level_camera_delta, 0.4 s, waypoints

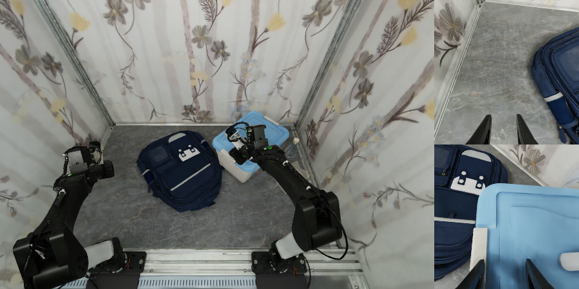R 82 682 529, -41 69 60, 72 -15 67, 46. L -465 718 461, -13 72 68, 98 -1 19, 30. Camera 880, 1 77 63, 100 -1 0

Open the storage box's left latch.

R503513492495500498546 L500500500500500500500
